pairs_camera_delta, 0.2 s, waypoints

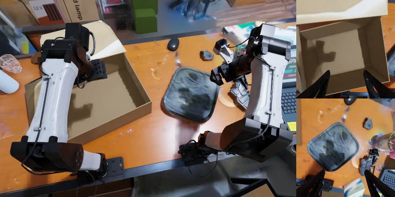R 300 -101 659, -12 9 99, 88 -45 15, 95. L -216 -85 634, -7 12 99, 97 -21 10, 77. Camera 783, 0 -43 -90

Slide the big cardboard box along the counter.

R: position x=+12 y=+17 z=+23 rotation rx=-2.1 ry=-3.7 rz=-8.7 | L: position x=+23 y=-22 z=+18 rotation rx=+0.4 ry=-1.6 rz=-3.7 grip=-6
